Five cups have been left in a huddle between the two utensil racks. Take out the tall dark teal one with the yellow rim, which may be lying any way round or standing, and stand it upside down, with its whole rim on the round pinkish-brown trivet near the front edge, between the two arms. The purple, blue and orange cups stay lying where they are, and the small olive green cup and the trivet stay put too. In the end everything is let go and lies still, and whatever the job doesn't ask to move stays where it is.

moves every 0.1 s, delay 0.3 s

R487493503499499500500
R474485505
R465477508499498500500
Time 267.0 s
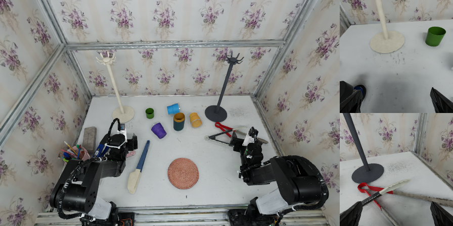C550 R597691378522520596597504477094 L442697382491543590600507507094

R475479507
R478488505496500500500
R474495504493497499500
R464492506492494499500
R472491506494495499500
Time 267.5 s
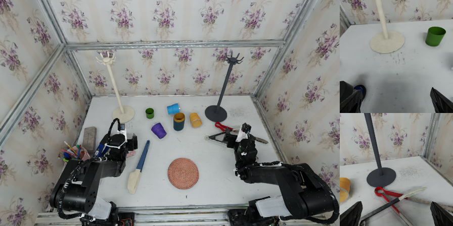C550 R585684380516520597598504483094 L442697382491543590600507507094

R472492506494495499500
R469495505493495498500
R460492506493493499500
R469493505495495499500
R471498506494495499500
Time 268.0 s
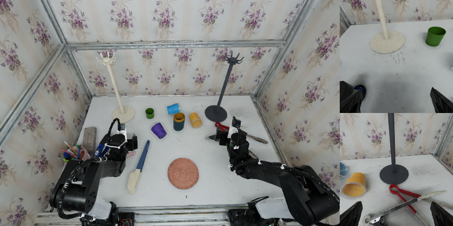C550 R572681383506528596600501493094 L442697382491543590600507507094

R469502506492494498500
R459500508492492498500
R467497507494494499500
R466500507494493499500
R464502507493492499500
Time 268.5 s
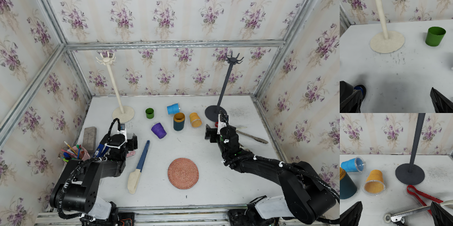C550 R557679386496534594600499505094 L442697382491543590600507507094

R456501509493490499500
R464500506494492500500
R464502507494492500500
R463505508493491499500
R457505510493490499500
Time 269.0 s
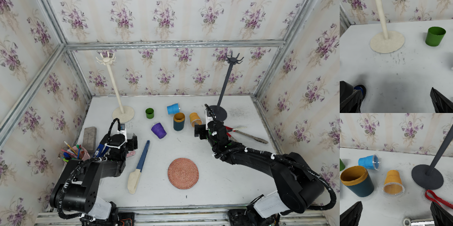C550 R543678389486540591599498516094 L442697382491543590600507507094

R464504507494491499500
R470507507495492499500
R476509508495493499500
R478510509496494499500
R480508507496494499500
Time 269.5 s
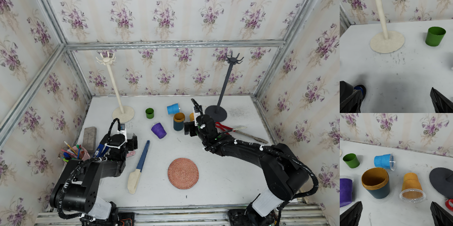C550 R530680393478546586597498526094 L442697382491543590600507507094

R482505505497495500500
R484503505498495500500
R485503504499495499500
R486503504499495499500
R486503504499496499500
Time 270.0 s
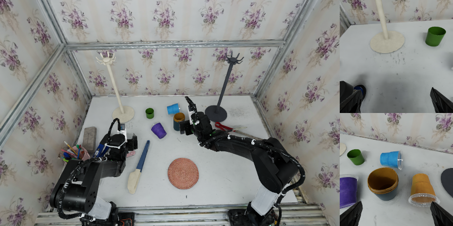C550 R525683396474550582595500531094 L442697382491543590600507507094

R486502505499496499500
R488501503499497499500
R491500502500497499500
R493499500
R493499500
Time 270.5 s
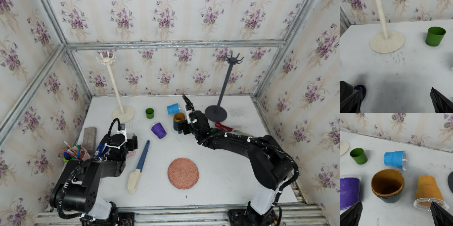C550 R522685398471552581594500533094 L442697382491543590600507507094

R494499500
R494499501
R494499501
R496499501
hold
hold
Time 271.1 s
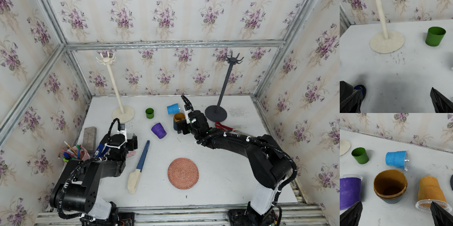C550 R521685398470552580594500535094 L442697382491543590600507507094

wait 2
R494509509
R488516515
R486520518
R489518516
R491509515
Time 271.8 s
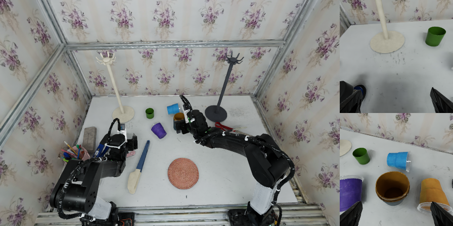C550 R519687400470553580593499536094 L442697382491543590600507507094

R492502514503500503500
R494499513503500503500
R496500511503500502500
R498501510503501502500
R498502509503501502500
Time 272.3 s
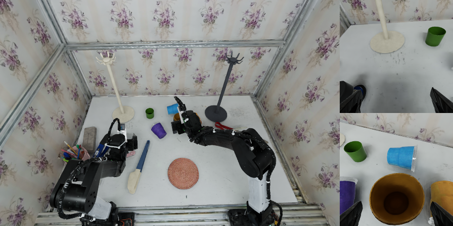C550 R515695405470555578593499536094 L442697382491543590600507507094

R499501509502501502500
R500500509502501502500
R500500510502501502500
R500499508502501502500
R500499506
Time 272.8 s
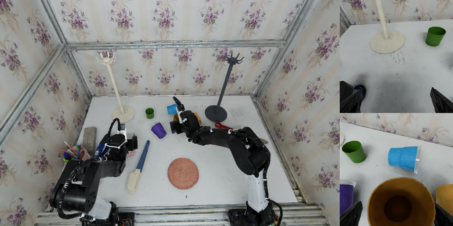C550 R514698407470554578593499536094 L442697382491543590600507507094

R501497504
R502496504502501502500
R502496505502501502494
R502496504502501502494
R502497504502501501488
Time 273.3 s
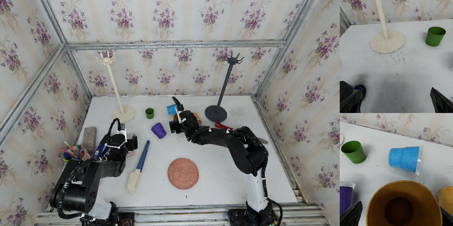C550 R513699407470554578593499537094 L442697382491543590600507507094

R502498503501501501488
R502500502501501500488
R502501501500500500488
R501501500500500500488
R501502499500500500488
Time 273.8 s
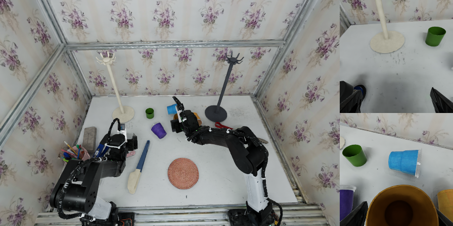C550 R513697408469552580593500536075 L442697382491543590600507507094

R500502499499500500488
R500502499499500500494
R500502499499500500494
R500502499499500500494
R500502499500500499504
